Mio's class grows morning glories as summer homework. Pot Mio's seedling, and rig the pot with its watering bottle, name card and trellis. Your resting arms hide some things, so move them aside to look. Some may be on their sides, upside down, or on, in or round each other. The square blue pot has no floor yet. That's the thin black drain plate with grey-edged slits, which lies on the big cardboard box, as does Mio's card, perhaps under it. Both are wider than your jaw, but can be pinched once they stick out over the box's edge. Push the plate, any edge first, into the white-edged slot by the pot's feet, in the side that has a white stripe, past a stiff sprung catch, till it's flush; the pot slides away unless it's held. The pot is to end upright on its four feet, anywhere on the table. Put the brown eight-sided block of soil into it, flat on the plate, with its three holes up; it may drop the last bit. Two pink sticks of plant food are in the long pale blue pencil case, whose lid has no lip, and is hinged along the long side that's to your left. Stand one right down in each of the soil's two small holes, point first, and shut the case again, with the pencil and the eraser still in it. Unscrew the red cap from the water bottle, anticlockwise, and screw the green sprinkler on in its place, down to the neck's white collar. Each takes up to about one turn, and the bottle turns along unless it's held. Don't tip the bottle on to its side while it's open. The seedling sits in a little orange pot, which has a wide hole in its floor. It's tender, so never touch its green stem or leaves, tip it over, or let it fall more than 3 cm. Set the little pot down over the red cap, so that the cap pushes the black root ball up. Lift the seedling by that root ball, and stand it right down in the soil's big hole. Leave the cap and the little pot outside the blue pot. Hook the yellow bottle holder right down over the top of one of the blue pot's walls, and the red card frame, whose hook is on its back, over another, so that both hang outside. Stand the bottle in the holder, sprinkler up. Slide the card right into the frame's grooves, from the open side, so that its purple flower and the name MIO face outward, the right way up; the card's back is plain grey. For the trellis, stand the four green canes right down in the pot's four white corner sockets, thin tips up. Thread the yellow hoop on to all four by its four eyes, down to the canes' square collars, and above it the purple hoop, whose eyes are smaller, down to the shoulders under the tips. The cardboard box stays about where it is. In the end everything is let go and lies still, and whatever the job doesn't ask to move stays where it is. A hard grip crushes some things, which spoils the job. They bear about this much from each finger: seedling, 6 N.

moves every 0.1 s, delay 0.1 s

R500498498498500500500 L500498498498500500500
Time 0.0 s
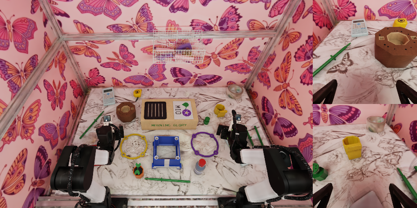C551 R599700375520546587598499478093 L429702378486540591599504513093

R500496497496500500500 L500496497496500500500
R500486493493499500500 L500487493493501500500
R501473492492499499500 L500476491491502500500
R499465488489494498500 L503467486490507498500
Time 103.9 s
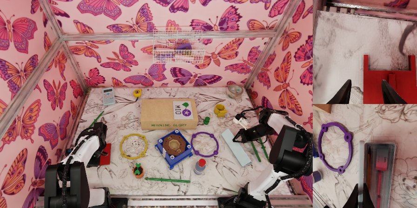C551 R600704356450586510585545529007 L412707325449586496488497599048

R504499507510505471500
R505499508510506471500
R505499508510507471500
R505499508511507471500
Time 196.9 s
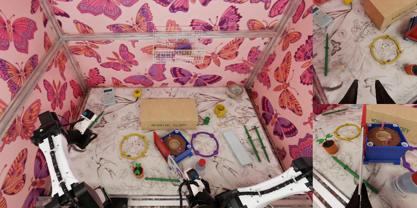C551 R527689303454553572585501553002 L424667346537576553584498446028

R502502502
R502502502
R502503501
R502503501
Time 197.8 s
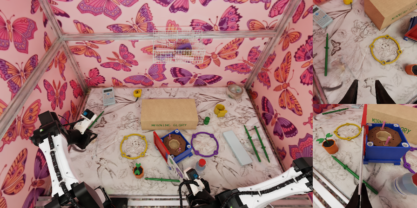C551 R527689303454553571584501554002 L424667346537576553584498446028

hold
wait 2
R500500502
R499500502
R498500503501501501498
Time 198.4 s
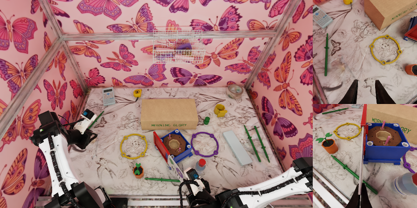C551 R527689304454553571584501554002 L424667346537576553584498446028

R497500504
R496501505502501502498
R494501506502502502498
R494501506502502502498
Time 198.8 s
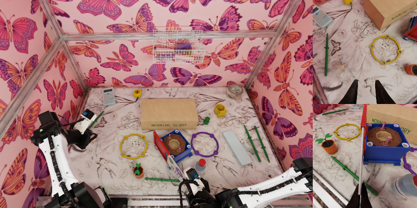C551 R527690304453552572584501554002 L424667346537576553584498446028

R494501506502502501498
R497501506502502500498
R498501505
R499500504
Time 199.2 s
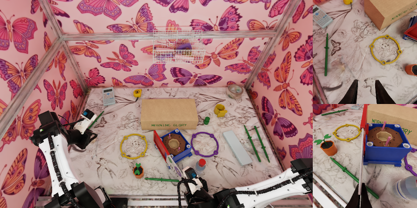C551 R526690305454551572584501554002 L424667346537576553584498446028

R500500503
R500501502
R500501502
R500501502
hold
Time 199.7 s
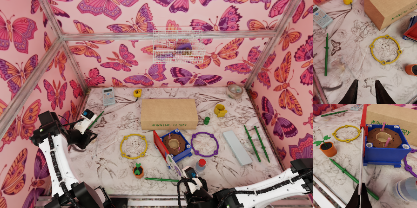C551 R525690306454551573585501553002 L424667346537576553584498446028

hold
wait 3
R500501500
R499501500500501499498
R496500501
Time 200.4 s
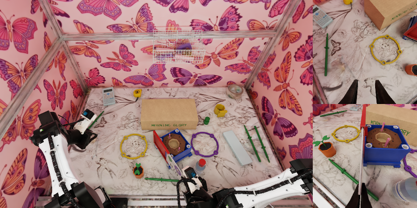C551 R525690306455550574585500552002 L424667346537576553584498446028

R494499502499502500498
R491498504
R489496506498501502498
R492497506498500501498
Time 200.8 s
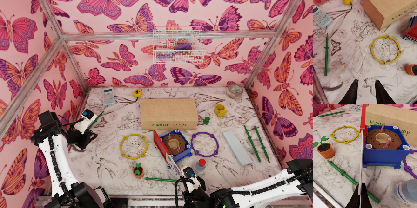C551 R524691307456550575586500551002 L424667346537576553584498446028

R495498505499500499498
R497499502
R497499500
R498499500
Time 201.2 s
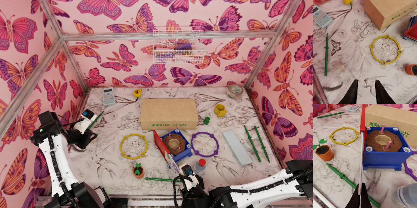C551 R523691309457549575587499550002 L424667346537576553584498446028

R498499500
R498499500
R498499500
R498499499
R499499499
hold
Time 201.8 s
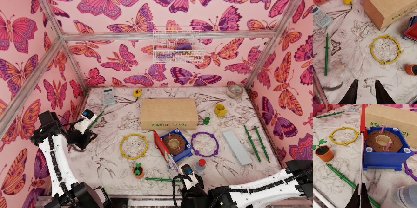C551 R523690309457550575587499550002 L424667346537576553584498446028

hold
hold
hold
R495499503499499502498
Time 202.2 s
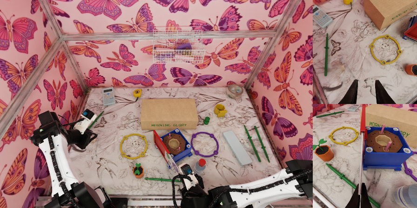C551 R523690309457550575587499550002 L424667346537576553584498446028

R490497507499498504498
R483496515498498505498
R477495520499497506498
R476496524500497505498
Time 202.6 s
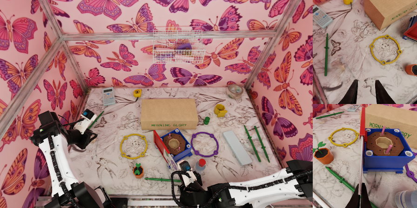C551 R521690312457551575587500550002 L424667346537576553584498446028

R475496526501497504498
R476496526501496503498
R476496526501496502498
R478497524501496501498
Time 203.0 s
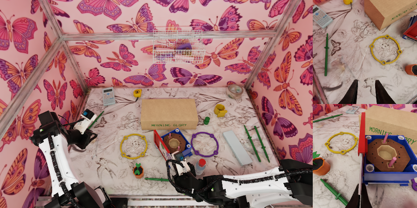C551 R517690321457551575587502549002 L424667346537576553584498446028

R480498522501497501498
R483499517501497501498
R486499513501497501498
R490500509501498500498
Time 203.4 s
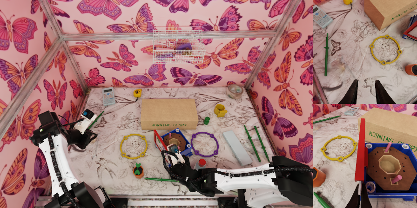C551 R512690330458551575587500549002 L424667346537576553584498446028

R492500508
R494500505
R495500502
R496500501
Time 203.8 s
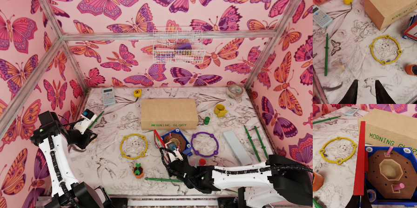C551 R511690332458551575587499549002 L424667346537576553584498446028

R496500500
R496500500
R496500500
R496500500
R497500500
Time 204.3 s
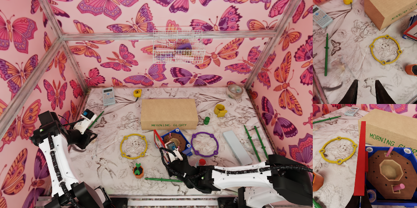C551 R510690333458551575587499550002 L424667346537576553584498446028

R497500500
R498500499
R498500499
R498500499
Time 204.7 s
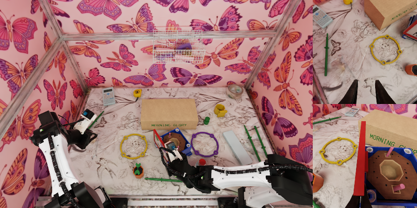C551 R510690333457550575587499550002 L424667346537576553584498446028

R498500499
hold
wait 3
R499500499500499500540
R500500499500500500540
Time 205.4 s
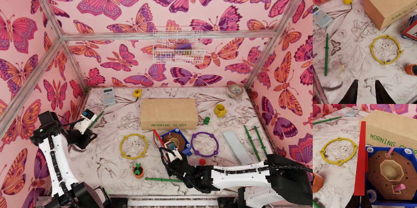C551 R510690333457550575587499550002 L424667346537576553584498446028

R501500500500500500540
R502500500501501500534
R503500500501501499527
R503500501501501499510
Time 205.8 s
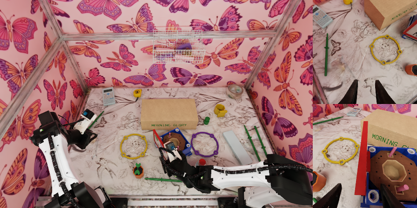C551 R509690333455551574586500551069 L424667346537576553584498446028

R503500501
R503500501
R503500501
R507501495
R511502490501502498500
R516498485501502497500
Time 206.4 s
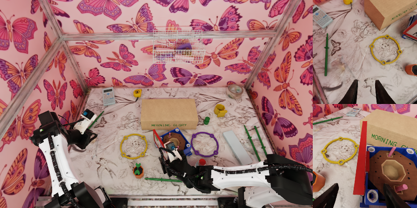C551 R510691332456551574586499551074 L424667346537576553584498446028

R517492481500502497500
R516477486499502496500
R515468492498502494500
R515455502496502494500
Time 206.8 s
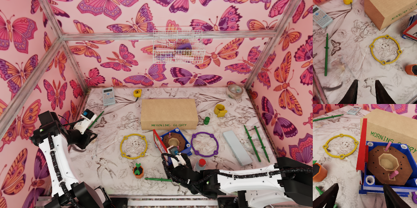C551 R513688327458552574586496552074 L424667346537576553584498446028

R515446507495502496500
R525456518491501497500
R533469526487501497500
R542486536485500496500
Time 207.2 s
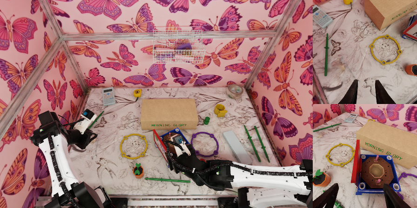C551 R518670332460553575588499548074 L424667346537576553584498446028

R542494539484498497500
R544497543484498498500
R543497543484498498500
R542495544485498498500
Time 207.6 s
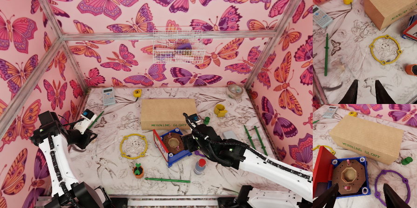C551 R537668350471565570593502537074 L424667346537576553584498446028

R541497545486498498500
R543500546485498497500
R545500546485499497500
R546498547485499497500
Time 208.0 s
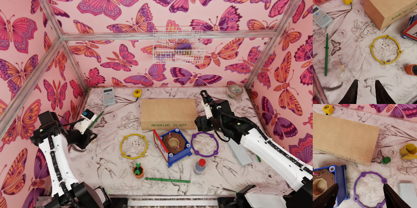C551 R557668368481575563596502526074 L424667346537576553584498446028

R547498546485500497500
R547499544485501497500
R548501542484501497500
R546504538483502497500
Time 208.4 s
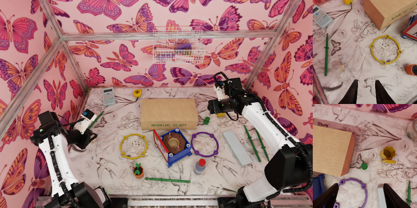C551 R576668387490584554598500517074 L424667346537576553584498446028

R544505536483502498500
R538517530482502498500
R535527526482502499500
R523546520483501500500
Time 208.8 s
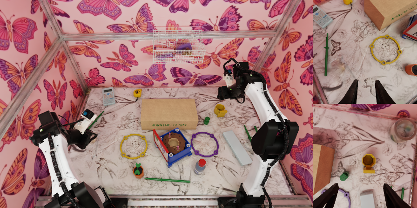C551 R593670405498590544599497511074 L424667346537576553584498446028

R515559517486500501500
R505561507487499502500
R500555504490498502500
R499541499492499502500
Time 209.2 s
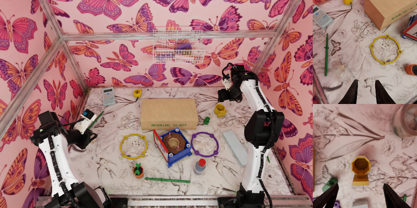C551 R598687411499595531599498510074 L424667346537576553584498446028

R498532494493499502500
R498519495495499502500
R498511495496499502500
R498507497497500502500
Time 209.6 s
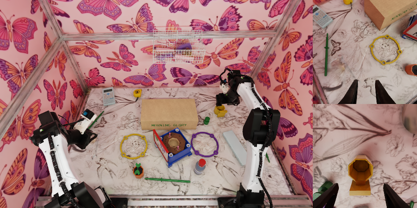C551 R598695411499597526599498510074 L424667346537576553584498446028

R498507496497500502500
R498507496497500502500
R498507496497500503500
R498507496497500503500
R498506496497500502500
R498503496498500502500
